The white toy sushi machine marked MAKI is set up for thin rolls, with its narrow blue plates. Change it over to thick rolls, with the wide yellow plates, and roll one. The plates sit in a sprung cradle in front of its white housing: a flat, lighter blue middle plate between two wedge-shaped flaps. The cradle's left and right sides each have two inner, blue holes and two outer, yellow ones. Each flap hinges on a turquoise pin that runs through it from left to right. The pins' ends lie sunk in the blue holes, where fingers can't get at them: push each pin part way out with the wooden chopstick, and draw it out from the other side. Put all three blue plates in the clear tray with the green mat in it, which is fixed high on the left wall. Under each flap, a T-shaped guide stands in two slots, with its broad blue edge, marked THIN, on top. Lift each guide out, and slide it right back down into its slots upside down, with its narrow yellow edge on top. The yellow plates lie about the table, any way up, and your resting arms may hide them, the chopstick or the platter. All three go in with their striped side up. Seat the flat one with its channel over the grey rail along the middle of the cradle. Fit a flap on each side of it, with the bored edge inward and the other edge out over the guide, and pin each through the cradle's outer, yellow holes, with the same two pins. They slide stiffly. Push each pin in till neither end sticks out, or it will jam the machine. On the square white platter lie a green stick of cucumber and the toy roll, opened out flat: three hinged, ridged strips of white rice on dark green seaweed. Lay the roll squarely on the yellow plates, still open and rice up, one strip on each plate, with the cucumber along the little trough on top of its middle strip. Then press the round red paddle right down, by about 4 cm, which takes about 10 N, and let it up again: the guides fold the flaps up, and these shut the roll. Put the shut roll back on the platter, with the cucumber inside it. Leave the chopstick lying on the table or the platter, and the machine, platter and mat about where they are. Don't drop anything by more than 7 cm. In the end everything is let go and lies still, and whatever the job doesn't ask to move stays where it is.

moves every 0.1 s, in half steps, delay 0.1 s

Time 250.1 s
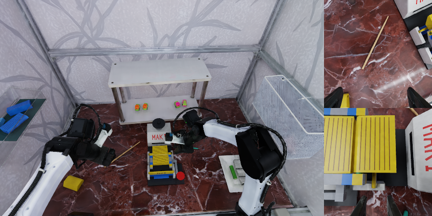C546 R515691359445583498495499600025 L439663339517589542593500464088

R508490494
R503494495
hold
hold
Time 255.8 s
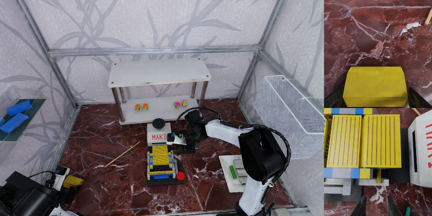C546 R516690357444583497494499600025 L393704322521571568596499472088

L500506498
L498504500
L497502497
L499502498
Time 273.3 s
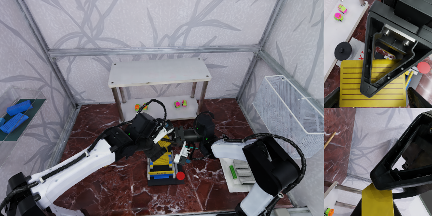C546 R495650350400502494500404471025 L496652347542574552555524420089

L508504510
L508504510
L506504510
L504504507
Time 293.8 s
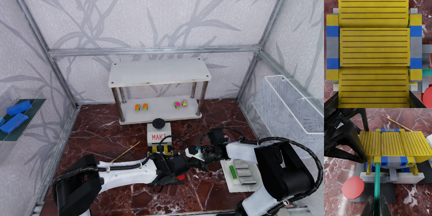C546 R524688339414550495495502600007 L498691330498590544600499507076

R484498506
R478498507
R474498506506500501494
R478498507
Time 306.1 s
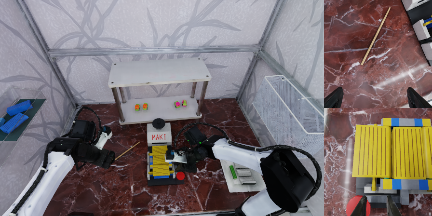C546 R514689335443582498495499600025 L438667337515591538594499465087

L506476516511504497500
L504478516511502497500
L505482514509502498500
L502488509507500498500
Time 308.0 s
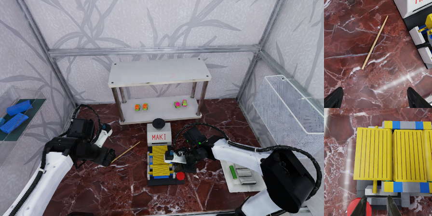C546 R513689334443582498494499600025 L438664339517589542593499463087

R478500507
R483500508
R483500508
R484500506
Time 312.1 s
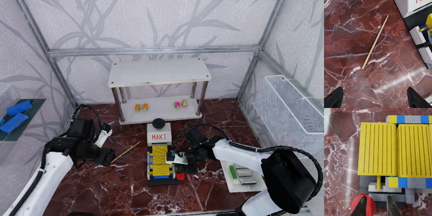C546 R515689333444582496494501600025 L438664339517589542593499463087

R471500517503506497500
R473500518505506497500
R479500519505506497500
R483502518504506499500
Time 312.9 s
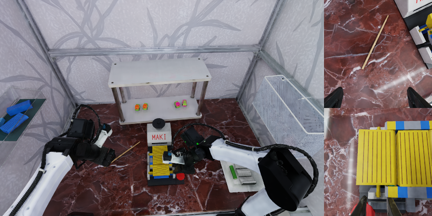C546 R512689333445583496496502600025 L438664339517589542593499463087

R483496516
R486496515505500503500
R498496516507498504500
R510496519509496504500
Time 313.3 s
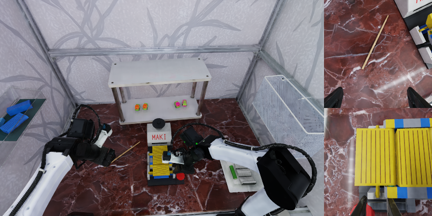C546 R512690333446584496497503600025 L438664339517589542593499463087

R518498519509496506500
R521498516507494506500
R521498514507498504500
R523500506
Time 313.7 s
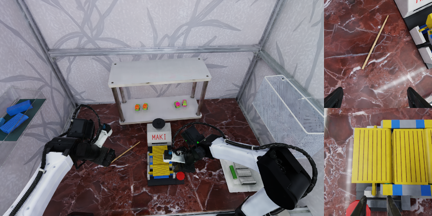C546 R513689336444583497496500600025 L438664339517589542593499463087

R524502496
R529504493498500500500
R533504492
R530502489
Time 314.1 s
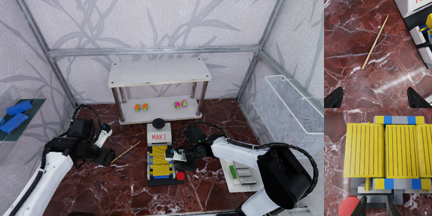C546 R514689337443582499496498600025 L438664339517589542593499463087

R524500486
R517500482
R516500479
R516500479494498499500
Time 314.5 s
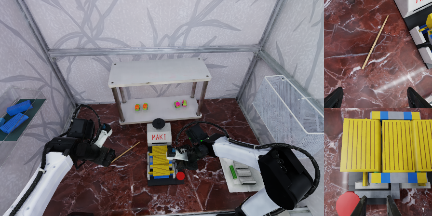C546 R516689339443582500497497600025 L438664339517589542593499463087

R516500479494498499500
R515502483
R509502488
R506504493
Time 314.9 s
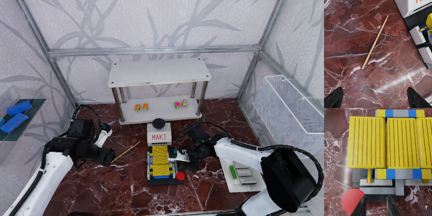C546 R517689337443582499496499600025 L438664339517589542593499463087

R501502496
hold
hold
hold
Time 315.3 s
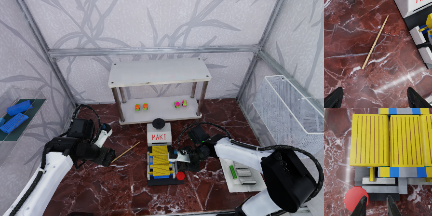C546 R518690336444583497496500600025 L438664339517589542593499463087

R494500500
R489500501
R483500502
R481500503
R476500504
R473500508
R472500512
R472500513
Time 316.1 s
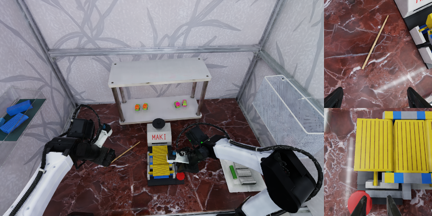C546 R516689334444582496494501600025 L438664339517589542593499463087

R471500517
R470498519504504501500
R470500519504504499500
R472500520504506499500
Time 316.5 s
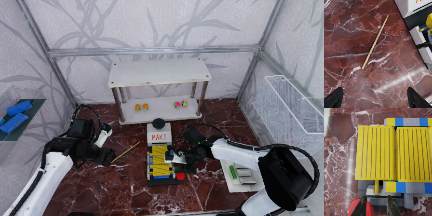C546 R513690334443582495494502600025 L438664339517589542593499463087

R477500519504506499500
R482500520504506499500
R482498520506504500500
R482498520506504500500
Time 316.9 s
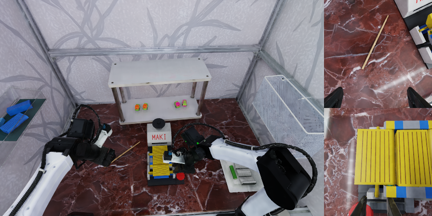C546 R512690334443582495495503600025 L438664339517589542593499463087

R482498520506502500500
R484498521506502500500
R487498519506502500500
R488494514505502503500
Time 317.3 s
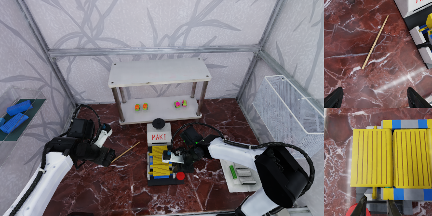C546 R511690335445583496496502600025 L438664339517589542593499463087

R489494512505500503500
R501494511507498504500
R514494512507498504500
R522494512507496504500
R527494509507496504500
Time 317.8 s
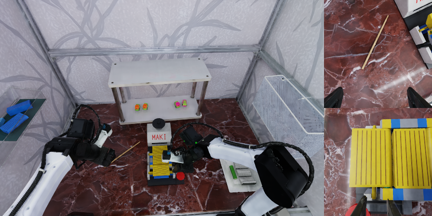C546 R511690335445584496496502600025 L438664339517589542593499463087

R524496504505496503500
R526496494
R528500487
R533500486496498501500
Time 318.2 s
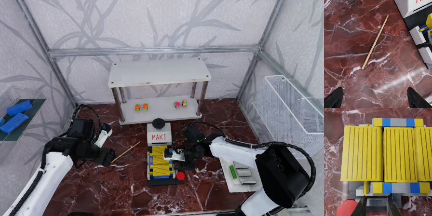C546 R513690338444583500496498600025 L438664339517589542593499463087

R534502482494498500500
R532502479494498500500
R527504476494498500500
R521504474492496500500
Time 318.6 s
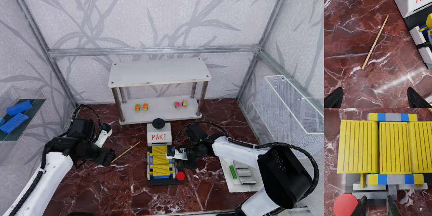C546 R515689339443582501497496600025 L438664339517589542593499463087

R519502476492496500500
R516502477492496500500
R516502477492498500500
R514502479494498500500
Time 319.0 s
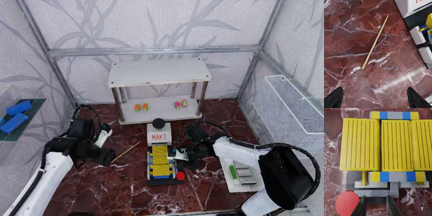C546 R516689339443582500496497600025 L438664339517589542593499463087

R510502484
R506502491
R503502497
hold
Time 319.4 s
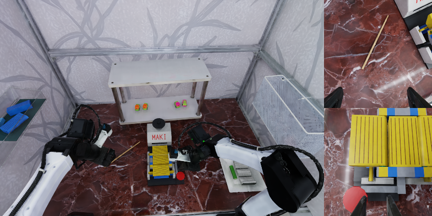C546 R518689336443582498496500600025 L438664339517589542593499463087

hold
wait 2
R525498506502498492509
R552494513502496484509
R591480525506496475521
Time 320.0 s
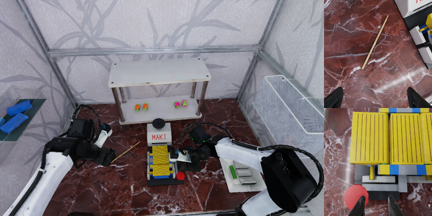C546 R520690336444583497495501600031 L438664339517589542593499463087

R616464538512496470517
R635452538515496467526
R645450529513494464518
R655468517510490461521
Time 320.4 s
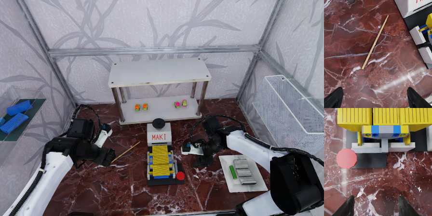C546 R537684344452588504498495600062 L438664339517589542593499463087

R663484508506490458512
R664516494502490459510
R659536485498488460500
R642552468492488467500
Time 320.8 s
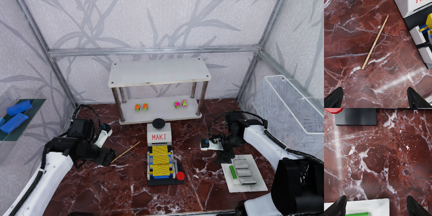C546 R558681348465593510500490599079 L438664339517589542593499463087

R625562453485488471500
R601560445481490477500
R581554448482492481500
R560542458483494485500
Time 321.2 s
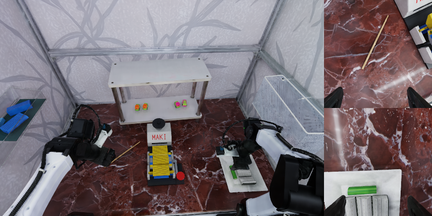C546 R580688343477597507499493600081 L438664339517589542593499463087

R548534465485496488500
R531524477488496491500
R519518482489496493500
R510514486489496493500
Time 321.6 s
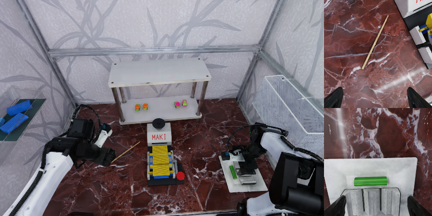C546 R586692339480598504498495600081 L438664339517589542593499463087

R510512486489498493500
R508512485489498495500
R508512485489500495500
R505510487491500496500
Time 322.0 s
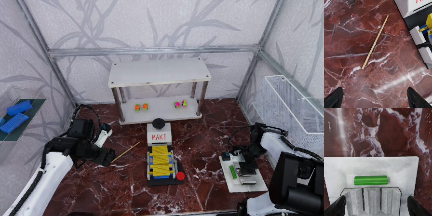C546 R587692339481598503498496600081 L438664339517589542593499463087

R503506488493500496500
R502504490
R500502494
R500502494
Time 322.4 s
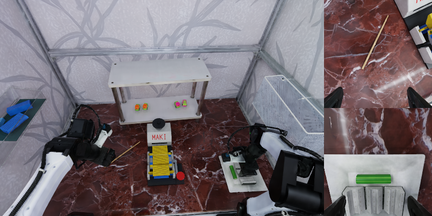C546 R588693338483599501497499600081 L438664339517589542593499463087

R497500497
hold
hold
hold
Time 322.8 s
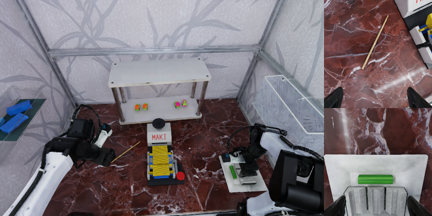C546 R588693337483599500497500600081 L438664339517589542593499463087

hold
R498504500
R499510498
R498514500
R499516504
R501522513506500500500
R500528515508500500500
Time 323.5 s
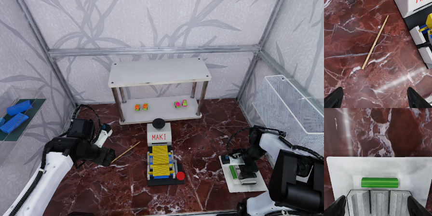C546 R588696336482598498498502600081 L438664339517589542593499463087

R498530516508498500500
R498528518508500500500
R498522518508500500500
R498516518508500500500
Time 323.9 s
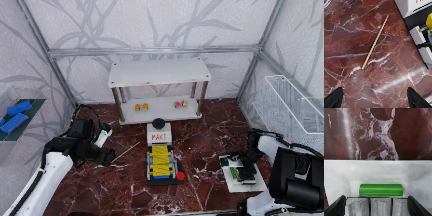C546 R587700335482598498498502600081 L438664339517589542593499463087

R496514516506498500500
R493514513
R492516508
R494516507502500500500
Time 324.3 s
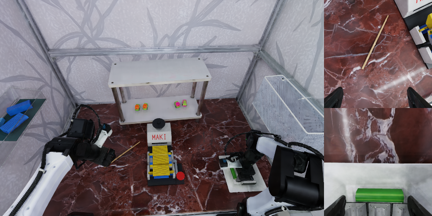C546 R587703335482598498497501600081 L438664339517589542593499463087

R496510509
R497506512
R497502512
R499500510
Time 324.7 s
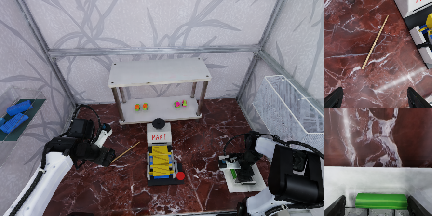C546 R586704335482598497497502600081 L438664339517589542593499463087

R498500510
R498500510
R498500508
R499500506
hold
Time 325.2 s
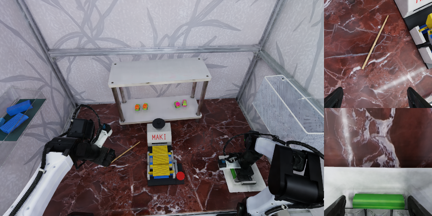C546 R586704336483598499497501600081 L438664339517589542593499463087

hold
R498500500501500502472
R498500500501500502472
R500500500502500500485
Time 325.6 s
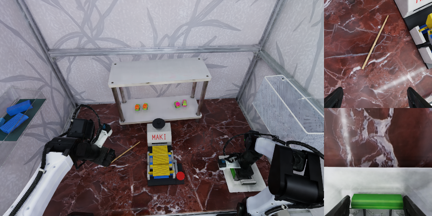C546 R586704336483598499497500600066 L438664339517589542593499463087

R500498500502500500492
R500498500500500500492
R500498500500500500492
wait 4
R498474491498500501490
R496450484493500502490
R500436492496506501490
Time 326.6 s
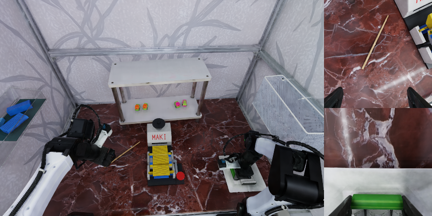C546 R586703335482598499497501600063 L438664339517589542593499463087

R505434505500512500490
R509452504498532500490
R512468501496548499490
R520482503496572499490
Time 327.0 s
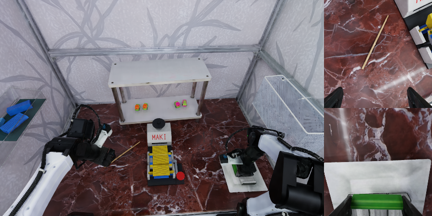C546 R586695336482598501504500600063 L438664339517589542593499463087

R527488509498588500490
R531492510498598500490
R531496510500602500490
R531498510500604500490
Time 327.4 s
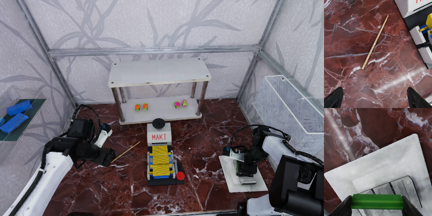C546 R590694336483598506543502590063 L438664339517589542593499463087

R532498512502604499490
R534498513502604499490
R538500514501604496490
R538500512501596494490
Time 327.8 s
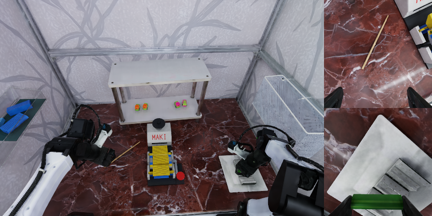C546 R593694336486598512581504559063 L438664339517589542593499463087

R540500512500590492490
R538498512502576492490
R538496514502564490490
R532496512504548491490
